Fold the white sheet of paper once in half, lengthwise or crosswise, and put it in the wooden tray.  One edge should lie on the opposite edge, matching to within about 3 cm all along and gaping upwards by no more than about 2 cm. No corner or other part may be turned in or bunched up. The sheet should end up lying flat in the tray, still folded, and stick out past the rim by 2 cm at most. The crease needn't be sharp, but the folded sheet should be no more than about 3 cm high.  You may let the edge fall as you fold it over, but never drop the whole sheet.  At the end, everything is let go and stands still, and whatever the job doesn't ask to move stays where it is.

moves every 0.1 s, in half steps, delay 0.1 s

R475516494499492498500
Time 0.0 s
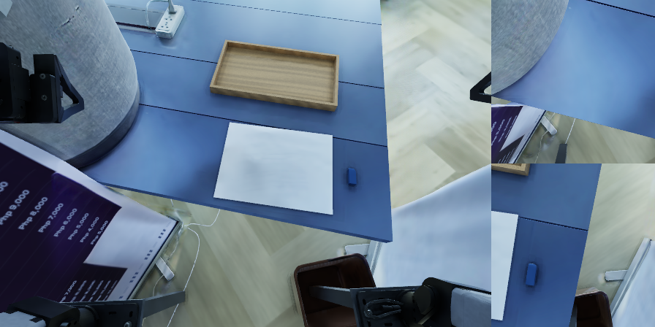C565 R586557304497589546600503501092 L433557298497589546600500506092

R449530488497486497500
R430542483495480495500
R428534481499482494492
R434528482504484493492
R438528485504488493500
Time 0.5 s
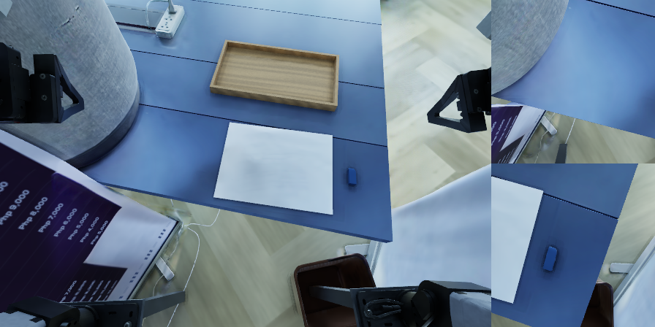C565 R572567301492592538598502517085 L433557298497589546600500506092

R440530486504486491495
R439534488502486490495
R443532489504488493500
R443532489504488493495
R443534489504486493495
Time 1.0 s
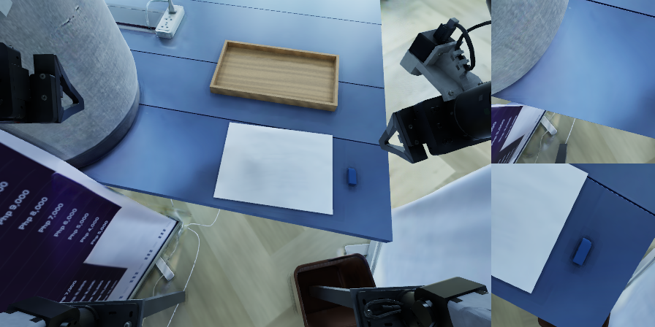C565 R557576297490594533594498533078 L433557298497589546600500506092

R445532491503486495500
R444536493501484494495
R442540494500482492495
R444544495498482491500
R444550495496480491495
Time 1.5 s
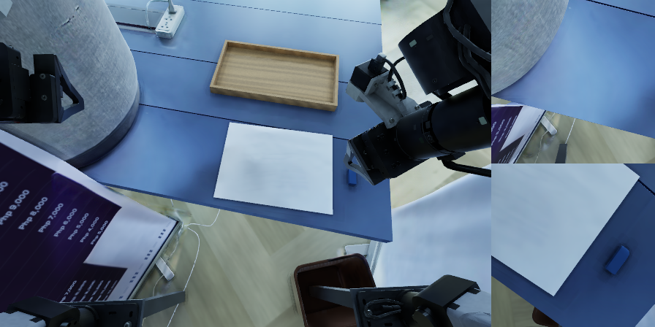C565 R544584293488595529587496550072 L433557298497589546600500506092

R444552495496478491495
R448548494496480491500
R446552493496476489494
R444554493495472488494
R454548495496474489500
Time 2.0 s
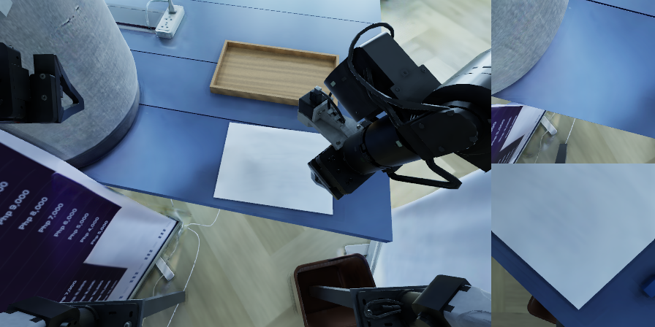C565 R531594291488597522577495564062 L433557298497589546600500506092

R452554493495468488494
R451558490495462488494
R461546491494468490500
R462550489492464490494
R460552488490460489494
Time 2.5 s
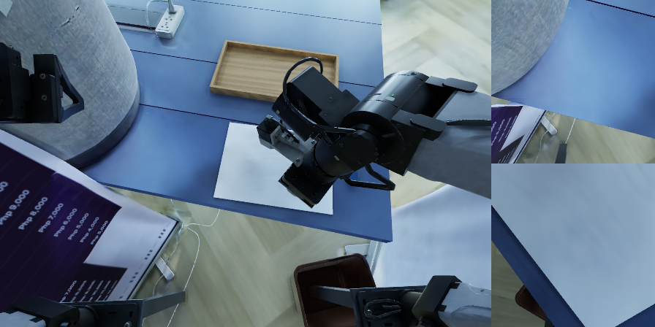C565 R523603290491598516563493577054 L433557298497589546600500506092

R456562486489454487491
R458560486488452489494
R467536490491462494500
R471526493493464496494
R473522494490466498494
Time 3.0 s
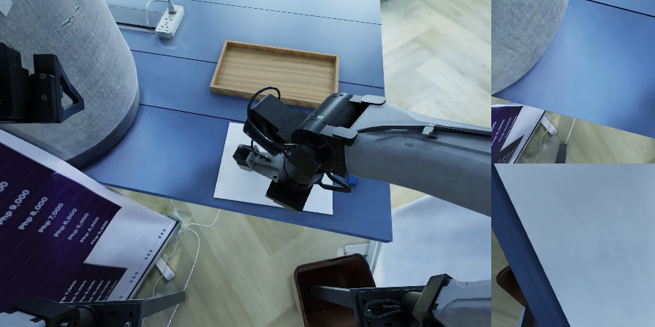C565 R518615288497600508542493590043 L433557298497589546600500506092

R473524494490468498500
R477518493490474498500
R481514492492476498494
R483510492492476498494
R486512490490476498500
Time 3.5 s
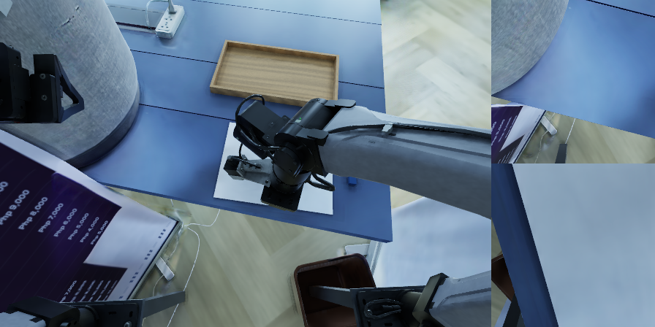C565 R515619288499600505529495596035 L433557298497589546600500506092

R488516491490476498500
R488516489490476498500
R488512489490480498500
R488506491492486500500
R490502491492490500500
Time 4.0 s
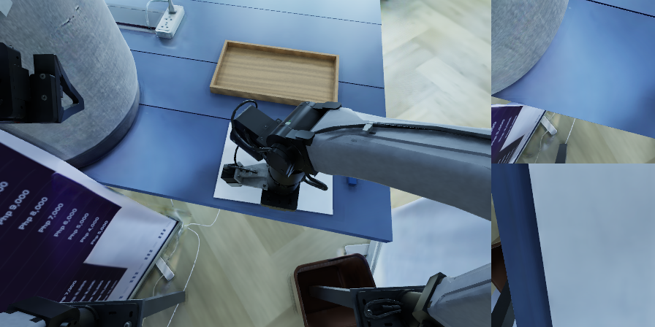C565 R514622288501600503518497598035 L433557298497589546600500506092

R490498489494494501500
R490498489494494501500
R492498490494496501500
R492498490494496501500
R494500490494496501500
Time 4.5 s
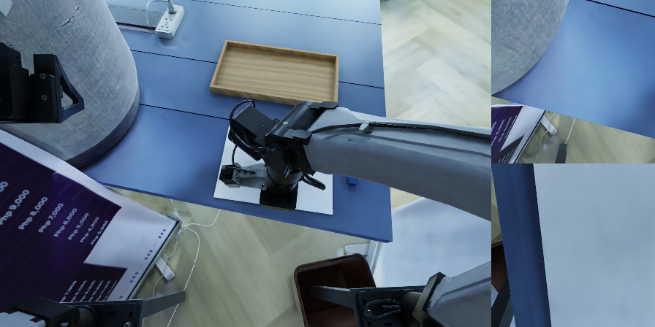C565 R513622288499600502516498599035 L433557298497589546600500506092

R500500490494498499500
R504502491
R506500491
R505500495
R505500497
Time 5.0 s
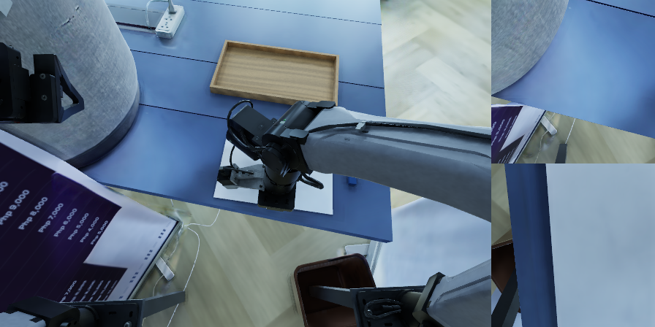C565 R513622287500600500515500599035 L433557298497589546600500506092

hold
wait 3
R502518499
R505532497
R505540495
R505544497
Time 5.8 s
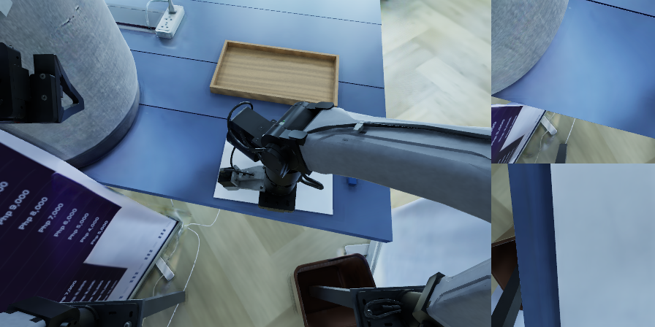C565 R514624286501600499515501599035 L433557298497589546600500506092

R500540500
R497532503
R497528503
R499528504
R500530502
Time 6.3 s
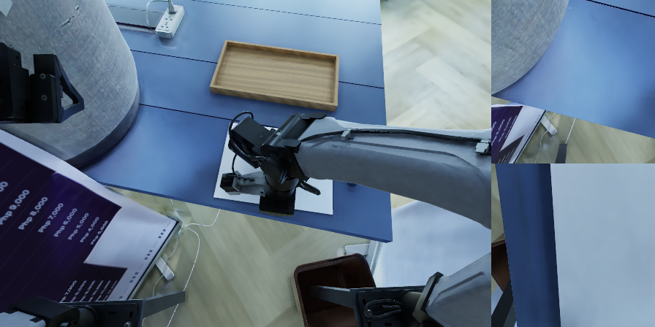C565 R514628286501600499515501599035 L433557298497589546600500506092

R500532500
R500530500
R500524502501500502488
R500518502501500502488
R502518499502500500493
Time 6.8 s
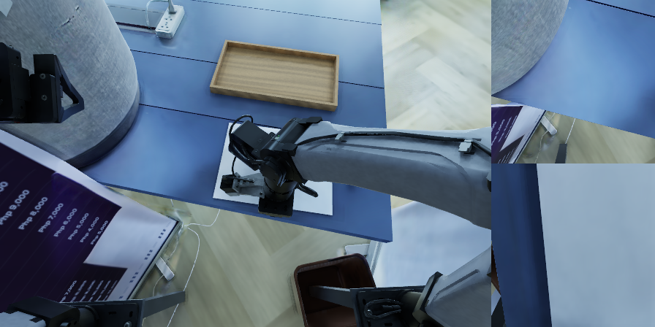C565 R513631287500600500515500599023 L433557298497589546600500506092

R505518497
R505518497
R505518497
R505516497500500500489
R505516495498500500489
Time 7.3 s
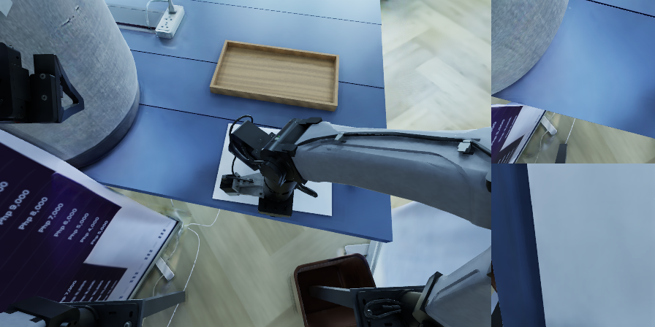C565 R513631287500600500515500599020 L433557298497589546600500506092

R507516497500500500493
R506516501
R506516501
R506516501
R506516499502500499487
R506516499502500499486
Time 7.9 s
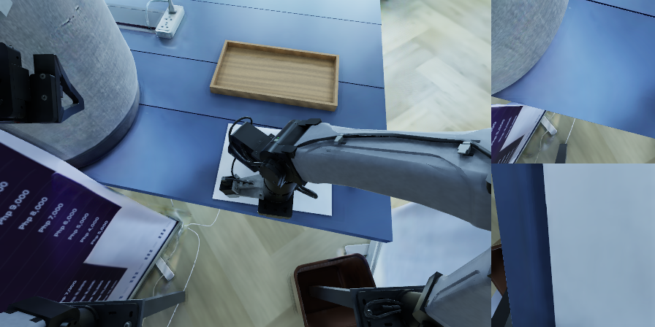C565 R513631285500600498515502599008 L433557298497589546600500506092

R505516503502500499492
R507516506502500499492
R507516506502500499492
R507516506
R507516506
R507516506
R507516506
R507516506
R507516506
R507516506
R507516506
R507516506
R505516505
R507516506
R507516506
R507516506
R507486514515500495492
R509458523528500494492
R510426535543502494492
R512394552555502493492
R512370562563504494492
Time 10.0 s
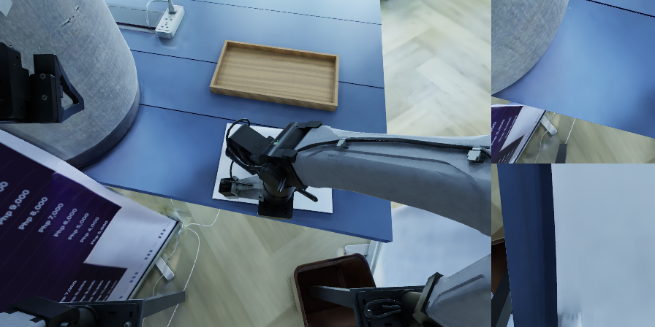C565 R513627287502600509512491599008 L433557298497589546600500506092

R517362568563506494492
R517360574565508493492
R520360579565510493492
R523354586565510493492
R525346592565508493492
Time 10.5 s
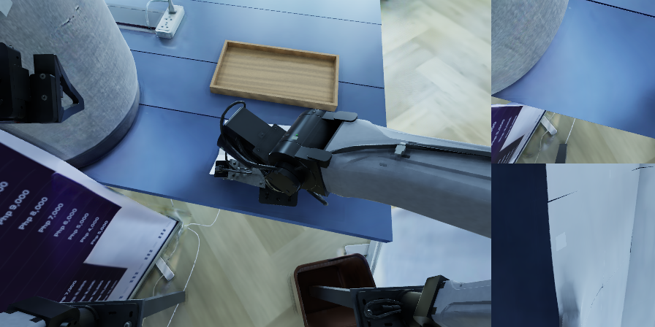C565 R514609297506592539510460591008 L433557298497589546600500506092

R522374573552506496492
R524370580552506496492
R528362591554506496492
R526376580546506498492
R527366593548508499492
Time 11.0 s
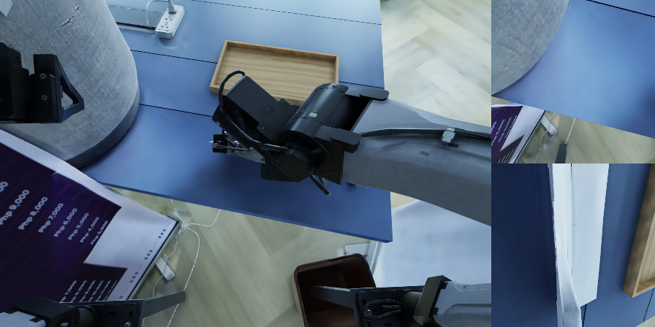C565 R515594309510581558507441581008 L433557298497589546600500506092

R526358601549506499492
R521374587545506502492
R524374598545508502492
R527376605541510501492
R522390589536510502492
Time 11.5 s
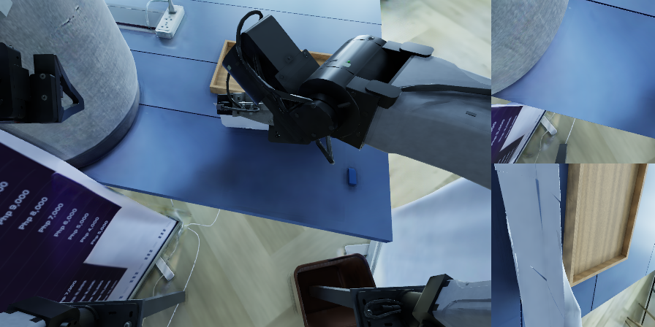C565 R518580323510571569505430571008 L433557298497589546600500506092

R515408594534512502492
R510432589529510499492
R507434602531512499492
R505432608533514502492
R501430601533514502492
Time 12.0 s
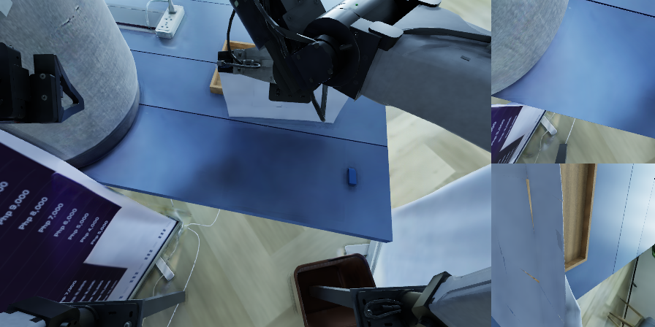C565 R518574338513565575505424565008 L433557298497589546600500506092

R497432590532514503492
R501436572528512503492
R506440561526514502492
R510442554524514504492
R511444550524514504492
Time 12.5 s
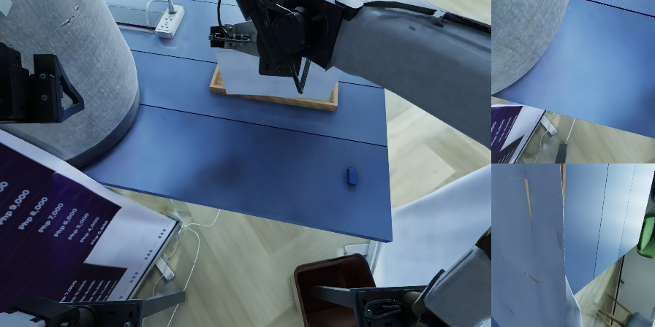C565 R514571349514560579505420560008 L433557298497589546600500506092

R512448544522514503492
R515448543522514503492
R513448540521514505492
R516450539521514505492
R516452539522514503492
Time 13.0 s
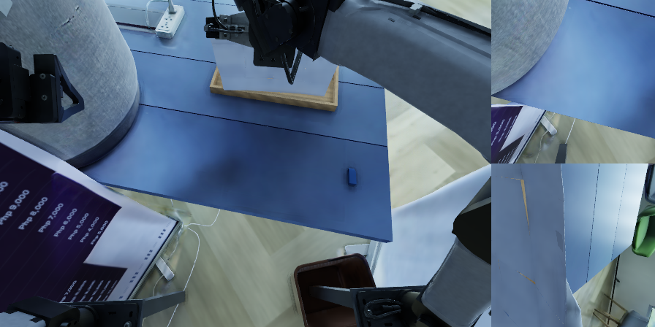C565 R513571353515558580505419558008 L433557298497589546600500506092

R518452535520514503492
R518450529519514505492
R521450525519514505492
R522450522519512505492
R522452522519512505492
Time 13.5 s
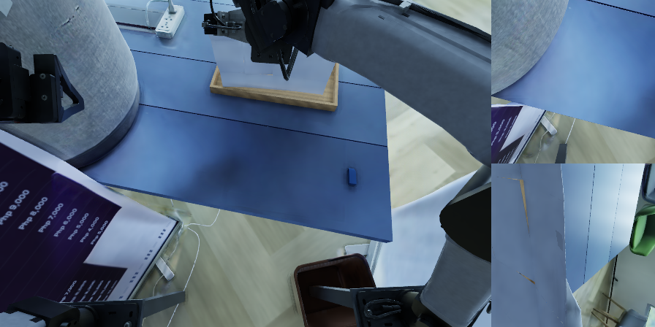C565 R512571355515558580505418558008 L433557298497589546600500506092

R522452522518512504492
R518456519518512504492
R512464511513508505492
R505480505507504504492
R502490500
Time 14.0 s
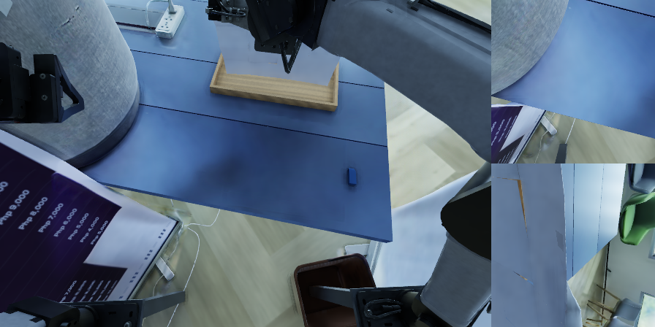C565 R515566358519552583509414551008 L433557298497589546600500506092

R500492498
R500494498
R500494498
R500494498
R500494498
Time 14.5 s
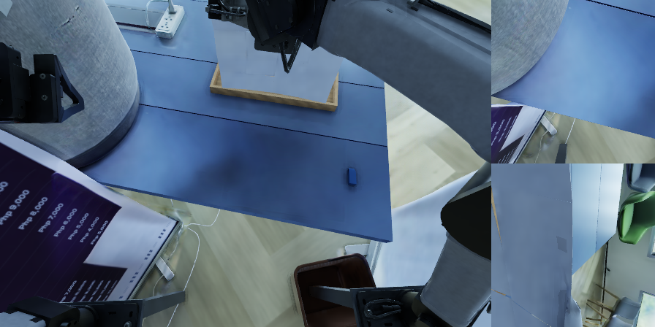C565 R515566358519552584509414551008 L433557298497589546600500506092

R500494498
R500494498
R500494498
R500496498
R499496498
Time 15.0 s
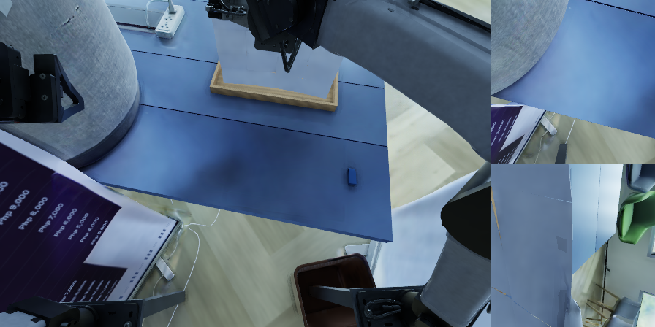C565 R515566358519551584509414551008 L433557298497589546600500506092

R499496498
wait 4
R501526504
R503554513
R507576532496500501492
R507586547494498501492
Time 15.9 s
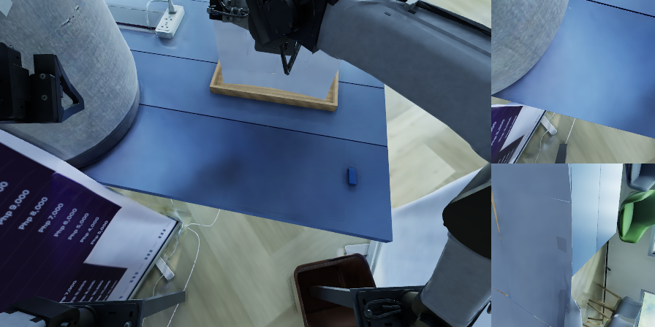C565 R516570359520552583510415551008 L433557298497589546600500506092

R500566543
R495582556490496498492
R492600568485494494492
R491600566483492492492
R498596569487492493493
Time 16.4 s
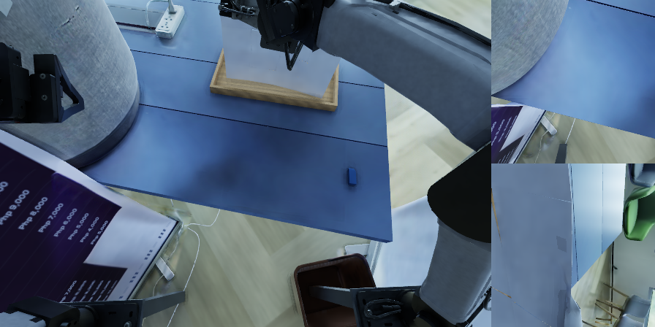C565 R519575370520553583515415551008 L433557298497589546600500506092

R498586571491492494492
R491578564493492494492
R494584570495492495492
R495590573496490493492
R494580562496490493492
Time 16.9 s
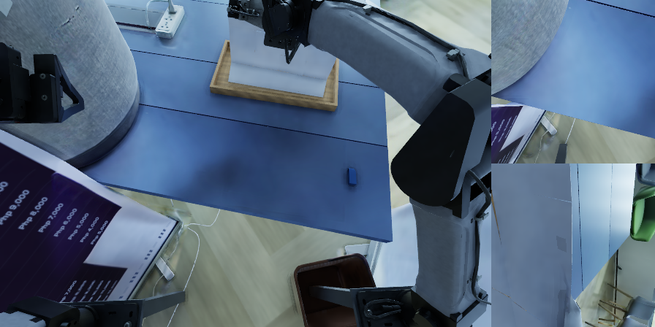C565 R521583381520553582515415551008 L433557298497589546600500506092

R496584567498492491492
R496586571500492492492
R491576557501492494492
R494586558502492492493
R498588561502492492493
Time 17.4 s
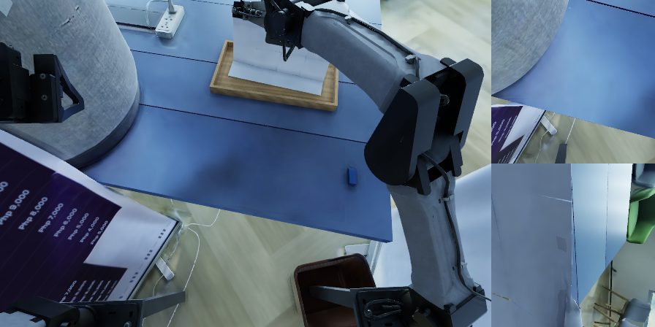C565 R524590391521550584514414548008 L433557298497589546600500506092

R496592569506492491492
R498602567506492491492
R498608553502492490493
R494604542502492492493
R487592520495492495493
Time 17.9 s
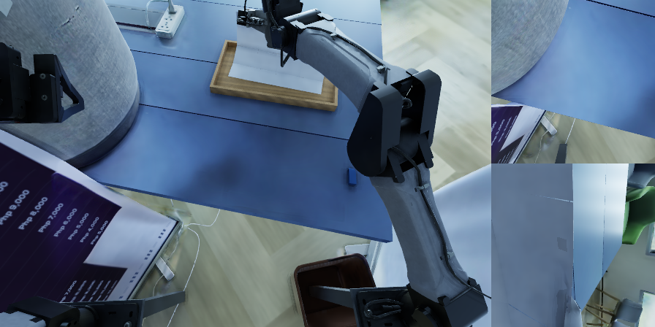C565 R525601402522545587512411544008 L433557298497589546600500506092

R485580503490492498492
R482568481484492498492
R480568464477492501492
R478570447473494502492
R476554437472494504492
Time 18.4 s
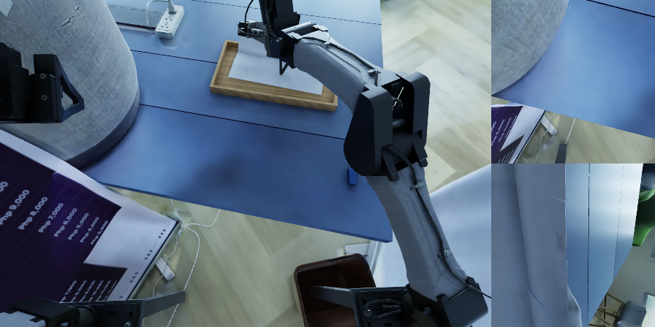C565 R526609400521551583511414549008 L433557298497589546600500506092

R475534430474494504492
R468520427478494507492
R465524422476494507492
R466538416474494506492
R470550417472494506492
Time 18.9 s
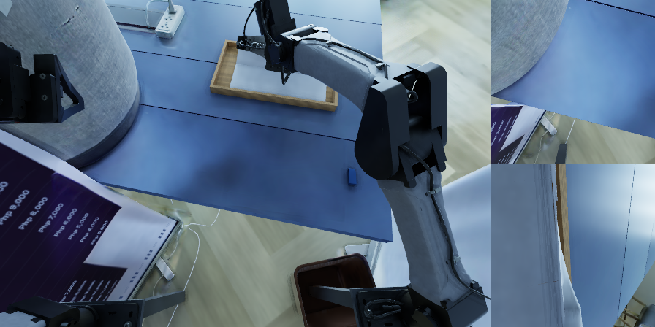C565 R524611389519561577514420559008 L433557298497589546600500506092

R474554420472494504492
R477548431476496505492
R480538444481496504492
R482532453483496502492
R483530457485496503492
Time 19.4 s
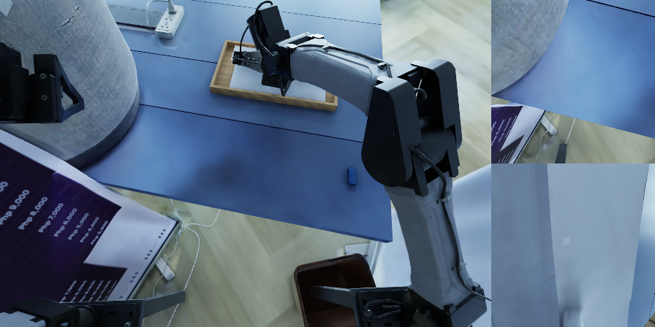C565 R521617380518568571516427566008 L433557298497589546600500506092

R485530457485494501492
R485532457485494501492
R485530459485494501492
R484528461487494501492
R485528459488494499492
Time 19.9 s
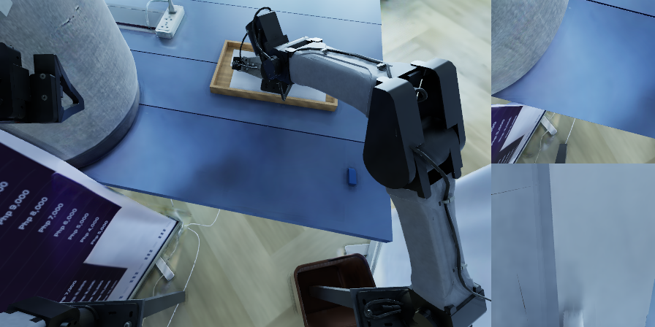C565 R521620377517571568517430569008 L433557298497589546600500506092

R486524464488494499492
R485520470490494500492
R488516474492494500492
R489516475492494498492
R489514475492494498492
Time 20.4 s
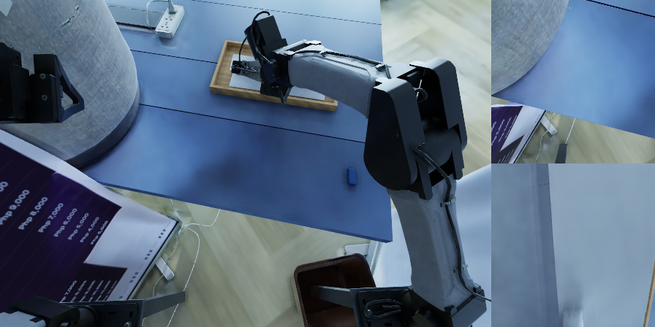C565 R521621375517572567517431570008 L433557298497589546600500506092

R489514477492494498492
R488510481494496501492
R491508486
R498506491
R503504497
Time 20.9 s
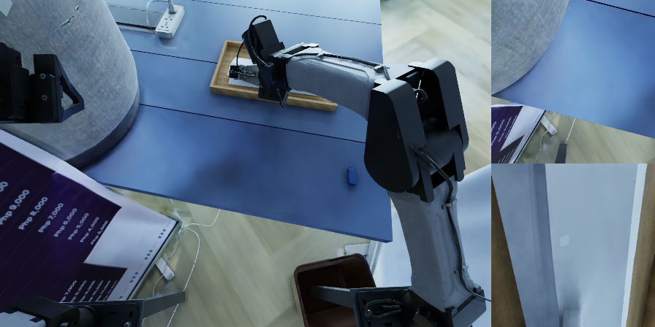C565 R519622372515574566516433572008 L433557298497589546600500506092

R502502499
hold
hold
hold
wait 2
R502500500500500498527
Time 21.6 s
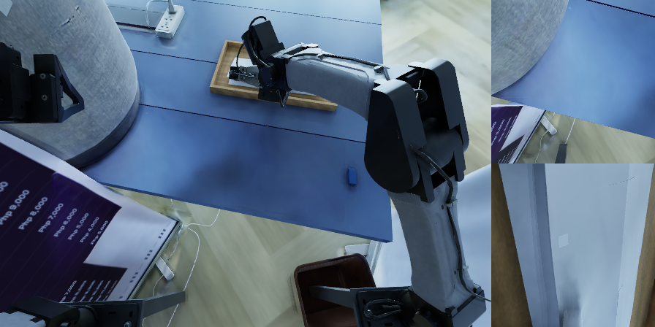C565 R519623372515574565516433573008 L433557298497589546600500506092

R501500502500500498526
R501500502500500498519
hold
hold
hold
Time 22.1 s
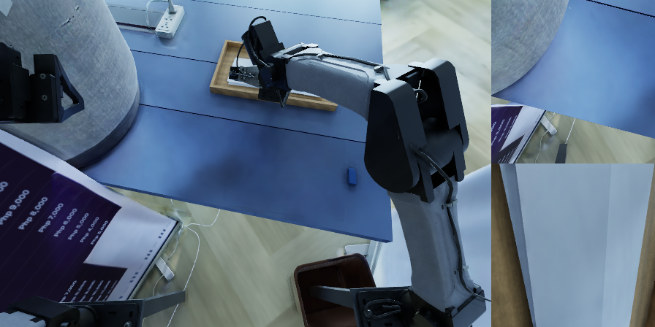C565 R519623372515575565516433573033 L433557298497589546600500506092

R497484477
R491470451
R491470451
R484450445504500501508
R486444439504504501508
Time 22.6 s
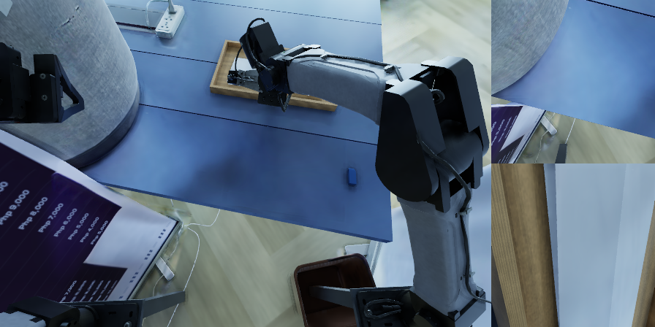C565 R517618365513575565515434574037 L433557298497589546600500506092

R494434422502506499509
R491422416503506497505
R492410414501506496507
R496406413501506496505
R508442440499506494500
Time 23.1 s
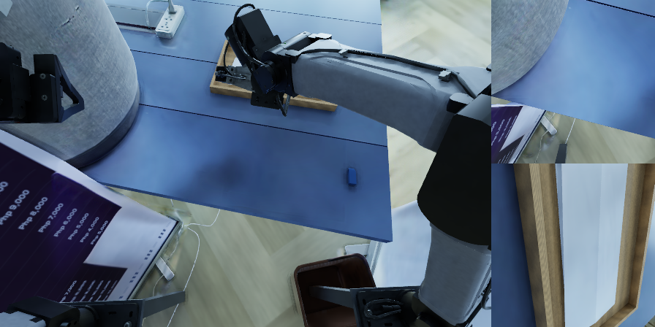C565 R512600350511574566515433572049 L433557298497589546600500506092

R516476467497508493500
R519506488496508491500
R517518496496506491500
R512514501499506494500
R510512502499506494500
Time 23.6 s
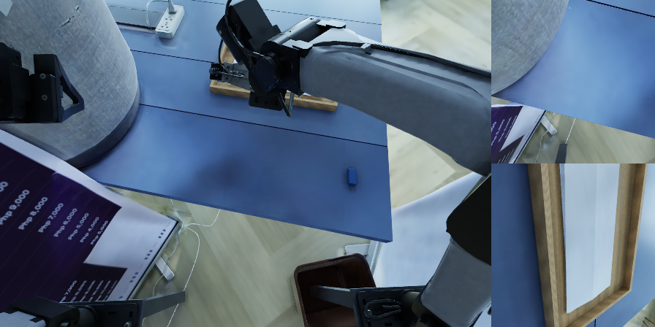C565 R512595345512574566515433573049 L433557298497589546600500506092

R508514502499504494500
R505514503
R501512504
R500514502
R498514501
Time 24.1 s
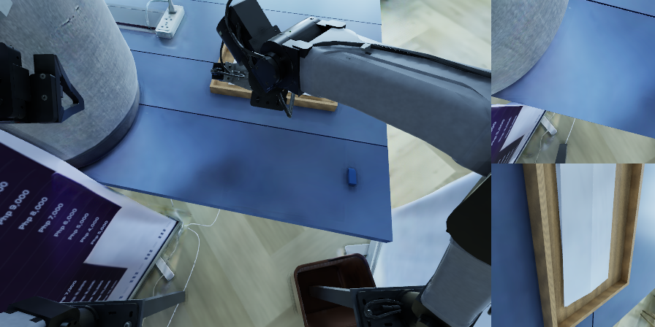C565 R513595345515574566515432572049 L433557298497589546600500506092

R498512501
R498510501
R498504501
hold
hold
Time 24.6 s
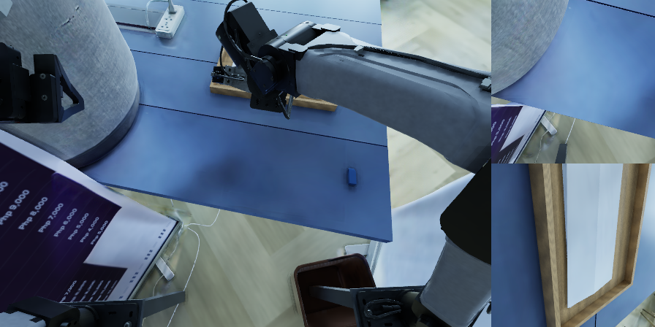C565 R513597345516574565515433573049 L433557298497589546600500506092

hold
hold
hold
hold
hold
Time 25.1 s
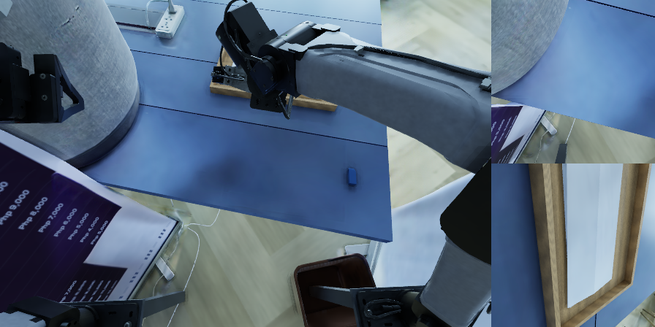C565 R513597345516574565515433573049 L433557298497589546600500506092

hold
hold
hold
hold
hold
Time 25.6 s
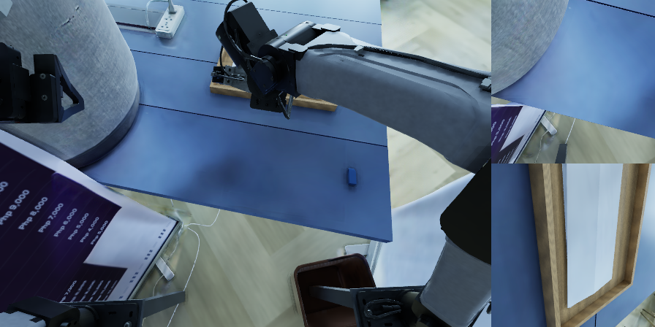C565 R513597345516574565515433573049 L433557298497589546600500506092

done
